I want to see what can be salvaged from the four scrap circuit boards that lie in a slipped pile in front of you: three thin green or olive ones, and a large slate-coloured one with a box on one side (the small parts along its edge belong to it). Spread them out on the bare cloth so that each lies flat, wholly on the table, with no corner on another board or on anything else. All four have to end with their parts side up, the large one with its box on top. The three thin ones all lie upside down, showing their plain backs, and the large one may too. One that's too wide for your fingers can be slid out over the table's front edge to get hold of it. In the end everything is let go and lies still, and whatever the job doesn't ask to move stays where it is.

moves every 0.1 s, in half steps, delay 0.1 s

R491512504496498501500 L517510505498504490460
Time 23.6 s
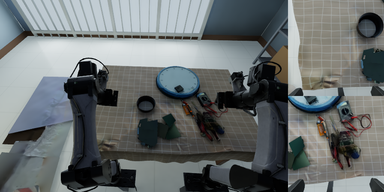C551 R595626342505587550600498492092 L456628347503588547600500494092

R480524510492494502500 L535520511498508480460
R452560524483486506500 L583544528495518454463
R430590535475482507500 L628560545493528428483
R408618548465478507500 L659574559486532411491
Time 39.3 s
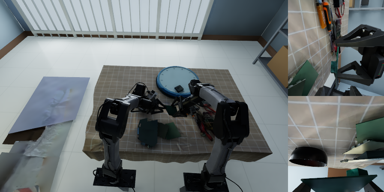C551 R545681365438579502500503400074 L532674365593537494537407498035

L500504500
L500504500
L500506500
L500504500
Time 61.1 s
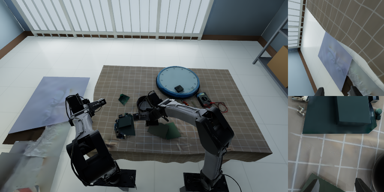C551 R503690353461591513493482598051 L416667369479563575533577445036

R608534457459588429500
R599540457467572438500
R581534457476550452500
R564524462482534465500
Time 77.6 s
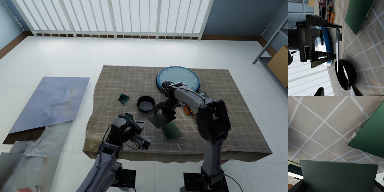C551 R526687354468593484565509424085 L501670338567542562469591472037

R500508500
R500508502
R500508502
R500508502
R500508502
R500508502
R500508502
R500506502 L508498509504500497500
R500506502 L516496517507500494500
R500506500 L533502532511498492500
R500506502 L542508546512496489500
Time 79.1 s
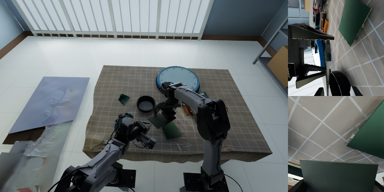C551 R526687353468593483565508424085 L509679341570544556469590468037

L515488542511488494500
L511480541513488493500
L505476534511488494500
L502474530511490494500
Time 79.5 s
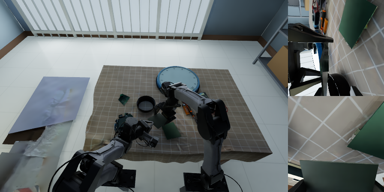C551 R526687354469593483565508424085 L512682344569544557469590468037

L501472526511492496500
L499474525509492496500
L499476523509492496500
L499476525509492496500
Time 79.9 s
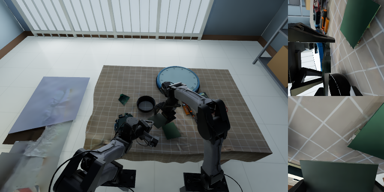C551 R526687354468593483565508424085 L512681344569543558470590469037

L499478523507492496500
L500480518505494497500
L500484512505496497500
L501490506
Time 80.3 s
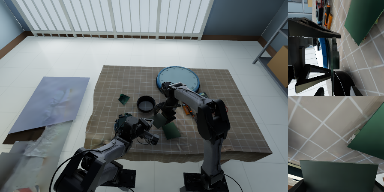C551 R526688354469593483565508424085 L512679346568541561472591471037

hold
hold
hold
hold
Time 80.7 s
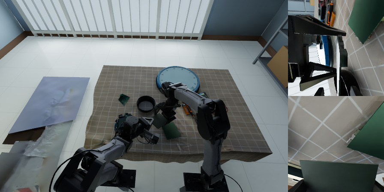C551 R526688354469593483565508424085 L512678347568539562473592472037

L500502498498502500463
L500502498498502500463
L502502498498502500485
hold
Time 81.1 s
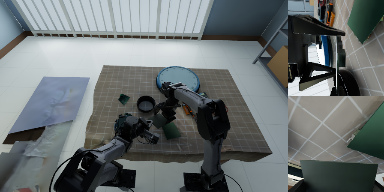C551 R526688353469593483565508424085 L512679347567540562473592471003

hold
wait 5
R498498500500500502514
R498498500500500502509
R498498500500500500507
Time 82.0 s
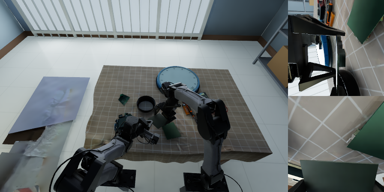C551 R526688353468593483565508424088 L512679347568540562472592471003

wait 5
R505490503
R507482505
R516462509
R524442509502498500500
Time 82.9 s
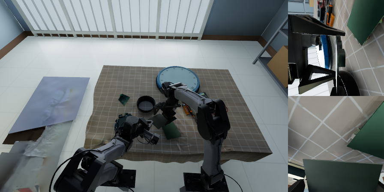C551 R526687353468593483565508424092 L513679347568540561472592471003

R565440507509480506500 L492496502495494495498
R602446497517460511500 L484496503488490490498
R646458484524442517500 L464494503466476472498
R671468466529432521500 L446488507446462458498
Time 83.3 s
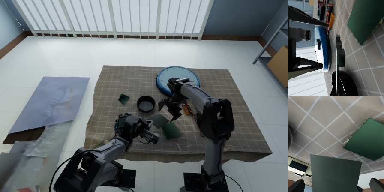C551 R536681357466593486570514430092 L512679347568541562476591467003

R681480456531426520500 L425472512429446433498
R677484455533426522500 L417466511415438418498
R669486459533432522500 L403464514410432402498
R663486458531440522500 L401466516409430394498
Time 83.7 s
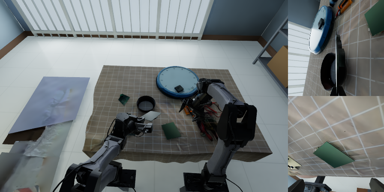C551 R568679355461592491582530452092 L498674351561540569517578440003

R622484460524454519500 L399478515409428386498
R583486466516466517500 L400488513410428382498
R531488481509474512500 L400502513415428377498
R502492491504480511500 L399514515419428374498
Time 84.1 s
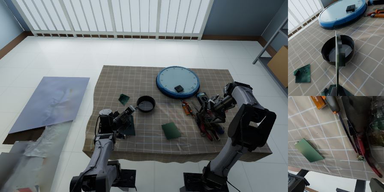C551 R591677350457590496586540469092 L479669356550539577574527438003

R490498492498488509500 L398524519428428370498
R491500494496494509500 L397522526438428370498
R491500494495496507500 L394522532450428369498
R491500496495496507500 L392520539461428373498
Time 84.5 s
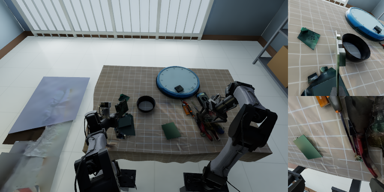C551 R592677350456590496587542475092 L460676359541542581587454480003

R493500495495498505500 L394524539471432379498
R495498497 L396528538476436386498
R498498498 L411528533485448407498
L424528528491458426498
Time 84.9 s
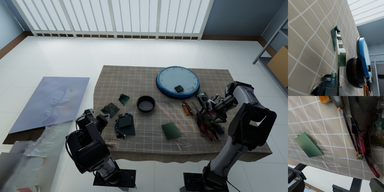C551 R591677349454588494587543475092 L443687363532540586542413524003

L449520521498472449498
L466520513501482465498
L483512508505492483498
L491508506507496492498
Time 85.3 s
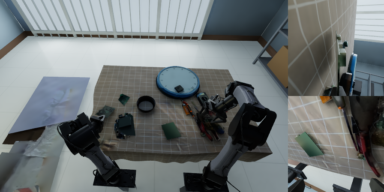C551 R591677349454588494586544475092 L435693366528537588510407536003

L495502503508500500498
L496502503509500502498
L498500500507502503498
L500500498505502503498
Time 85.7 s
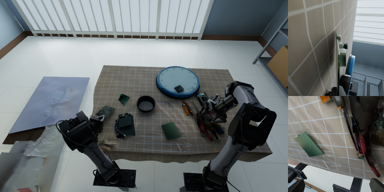C551 R591677349454588494586544475092 L434695367528535589507406535003

hold
hold
hold
hold
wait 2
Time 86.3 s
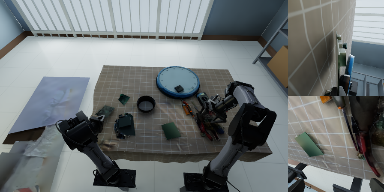C551 R591677349454588494586544475092 L434694367528534590507406533003

L502502498
L502502498
L502504498
L502504498
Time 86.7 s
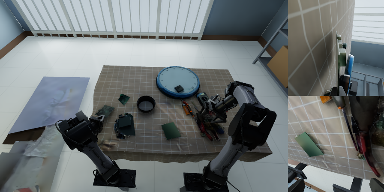C551 R591677349454588494586544475092 L434694367529533590508406533003

L502504498
L502502498
hold
R495502497501492494479 L503508495492500500540
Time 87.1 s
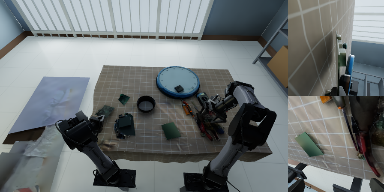C551 R591677349454588494586544475092 L434694367529534590509406532003

R490506492501484487479 L507516494485500497540
R482514483505460464488 L511522494473500497540
R480520473507438443500 L509522496465498499522
R467520470522414420500 L500510498464496505514
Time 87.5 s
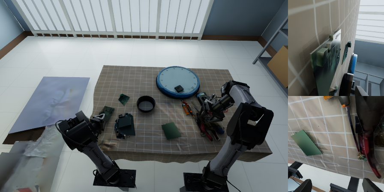C551 R587679348460591488591538484072 L435697365530538587508408538054

R463512479538400406500 L496506493463496510500
R456504485555396403500 L490506482466496511500
R456502497566398405500 L487500476470496512500
R453502502577406410500 L488494474477496509500
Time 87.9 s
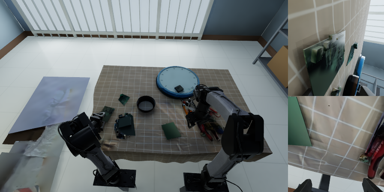C551 R573682340503599490592501539072 L434696365528549582513413548062

R447496511587410417500 L490488473483496506500
R438490515597420429500 L495476468484494503500
R426480519608426441500 L497464464482492502500
R417476515616434459500 L497430466477478509500
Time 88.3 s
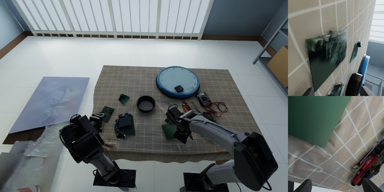C551 R559687332533589533550455574072 L434694362527554579515416552062

R406470511619440475500 L495404466471464516500
R407470505613450495500 L499386474476456521500
R406468501606456511500 L506386478484452520500
R431476500586468511500 L511424473484456510500
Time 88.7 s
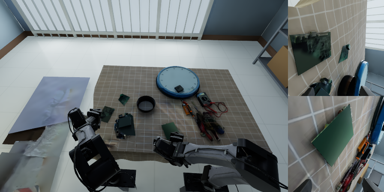C551 R544691327520560578508420559072 L434675360511557581521419555062

R454482497569478508500 L508454470484460501500
R475474507551492510500 L499482474485468497500
R488472511541500510500 L492494479487474497500
R497470513531506512500 L488496484491480496500
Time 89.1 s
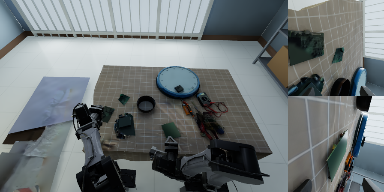C551 R537695324506540592495408540072 L437668358500560580517421559062

R504476509525506511500 L489492488493484497500
R508474509520506510500 L492488491496486499500
R511474506518506508500 L492488491496488501500
R511474506516508507500 L495486495498490500500
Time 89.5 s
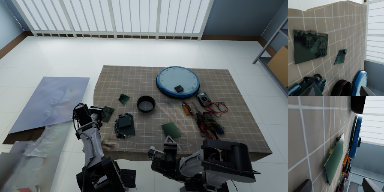C551 R536695325505535594497406535072 L436668357497562578513423562062

R513476505516508507500 L497488496498494500500
R513476505516508507500 L498496498
R513478503514506507500
R509482502511506506500
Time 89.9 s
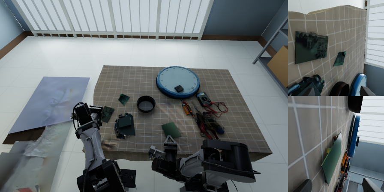C551 R537694325506532594498406533072 L436667357494563578511423563062

R503486504507504505500
R498488502505502505500
R496492503503500505500
R496496501
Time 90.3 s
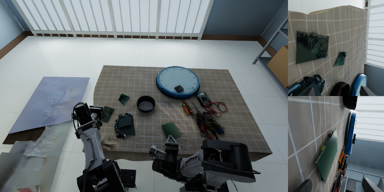C551 R537692325507528596499404529072 L436667356494563577511424563062

hold
hold
hold
hold
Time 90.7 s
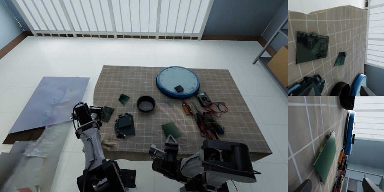C551 R537692326507528596502404528071 L436667356494563577511424563062

R501506504
R502510510
R502518520
R502526528
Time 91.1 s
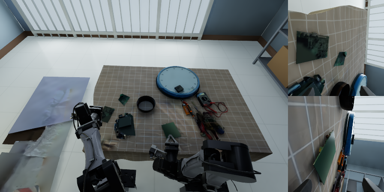C551 R537692326506527596501404527071 L436667356494563577511424563062

R499528533
R489520533495496503500
R483510534495494507500
R484512532495494503500
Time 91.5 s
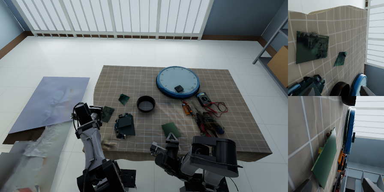C551 R539694331509526596500403526071 L436667356494563577511424563062

R487512525494492501500
R488512521494492501500
R486512513494492501500
R489514508494492501500
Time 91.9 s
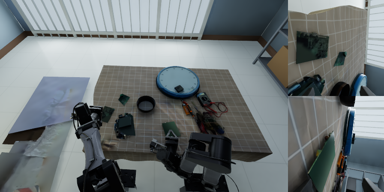C551 R539694334509526596501403526071 L436667356494563577511424563062

R491516504494492501500
R493516504494494501500
R492518502494496499500
R492518502494496499500
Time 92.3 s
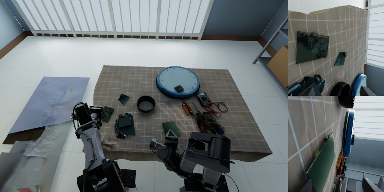C551 R539693335508526596501403526071 L436667356494563577511424564062

R493514504496496501500
R495508503
R494506501
R496506499
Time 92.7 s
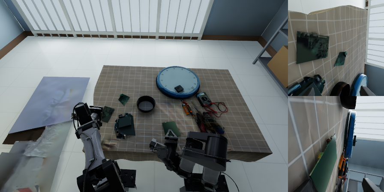C551 R538695335507527596502404527071 L436667356494563577511424564062

R496506499
R498506498
R498506498
R498504498
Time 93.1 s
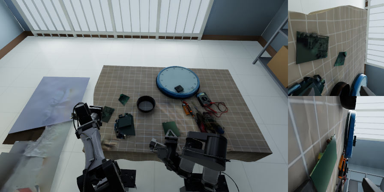C551 R538695335507527596502404527071 L436667357494563577511424563062

R500504498
R500504498
R500504500
R500504500
R500504500
hold
R500504498
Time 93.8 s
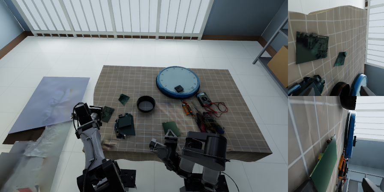C551 R538695335507527596502404527070 L436667357494563577511423563062

R500504498
R499506496495500497500
R501506496493500497500
R503508493491500498500
R504510491490500500500
R504510491492500500500
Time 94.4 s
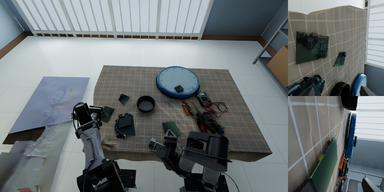C551 R537695335507528596501404528070 L436667357494563577511423563062

R505510493494500501500
R506508499
R505508505
R506508511
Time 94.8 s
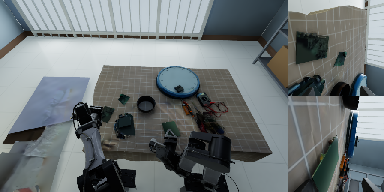C551 R537695335508530595502404529070 L436667357494563577511423563062

R505508513
R506508517
R506508517
R504508511
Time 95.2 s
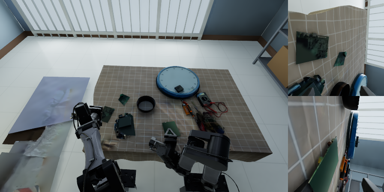C551 R538695338507530595503405530070 L436667357494563577511423563062

R503508505495496497500
R504508501495496497500
R504508499
R506508499
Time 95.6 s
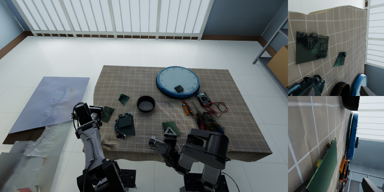C551 R537695339507530595502405530070 L436667357494563577511423563062

R505508497
R505508497
R505508497
R505508497
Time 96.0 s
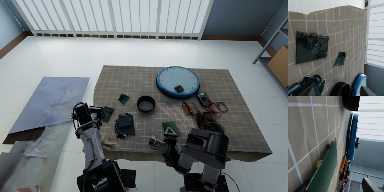C551 R537695339506530595502405530070 L436667357494563577511423563062

R505508495
R505508495
R505508495
R505508495
R505508495497500496460
R505508495497500496460
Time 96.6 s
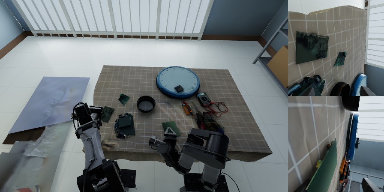C551 R537696339506532595502405532061 L436667357494563577511423563062

R508498498502502500460
R507486503507506505469
R505482503508506507478
R501480506509506506500
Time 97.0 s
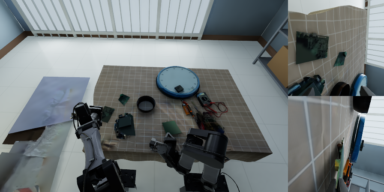C551 R538698338505535594498406535004 L436667357494563577511423563062

R500490502
R500494500
R502496500
R502496500
R502496502
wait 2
R502492500
R502486500500502498498
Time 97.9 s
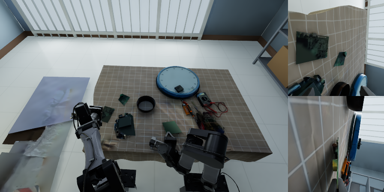C551 R538697339506532594501405532003 L436667357494563577511423563062

R504472499
R504460499
R501452506503508522499
R500452510503516542499
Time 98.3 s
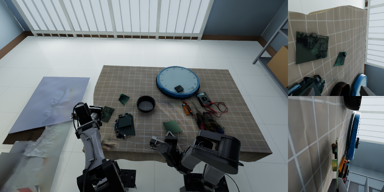C551 R539693338506533594500406533003 L436667357494563577511423563062

R501458516504526577499
R499460523506536605499
R498460529507544633499
R493456534509548653499
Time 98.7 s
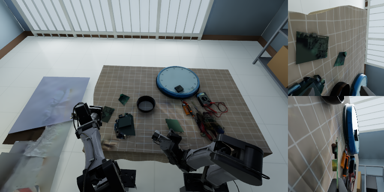C551 R541687339508533594534410529003 L436667357494563577511423563062

R491456537512550663499
R489460537512550667499
R487470537513550669499
R487476537515550669499
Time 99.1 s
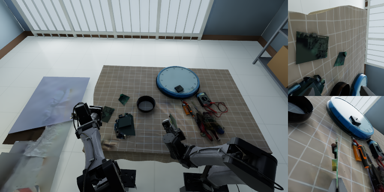C551 R544683344510535593589455507003 L436667357494563577511423563062

R484480540517550672499
R481480545520550676499
R478484550525550677499
R478490550527550676499
